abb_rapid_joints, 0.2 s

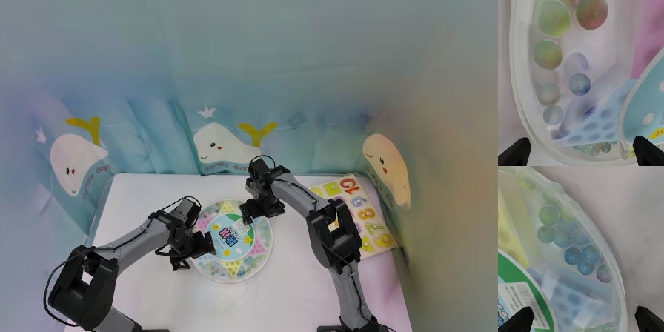R joints 30 127 101 -58 -14 8, 365 -51 29, -5 26 -96, 37 -89 -26, 92. L joints -28 95 56 -47 18 -49, 231 134 31, -9 -29 -95, 36 -90 24, 92. Camera -81 -38 984, 57 1 -82, -1 -100 -2
T_ROB_R: MoveAbsJ [29.9,127.0,100.6,-58.2,-13.7,7.6], vmax, fine, tool0;
T_ROB_R: g_MoveTo 92.0;
T_ROB_L: MoveAbsJ [-27.9,95.0,55.7,-46.5,18.1,-49.0], vmax, fine, tool0;
T_ROB_L: g_MoveTo 92.0;

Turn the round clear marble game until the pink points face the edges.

T_ROB_R: MoveAbsJ [29.9,127.0,100.6,-58.1,-13.7,7.6], vmax, fine, tool0;
T_ROB_L: MoveAbsJ [-27.7,95.0,55.7,-45.4,18.1,-48.5], vmax, fine, tool0;
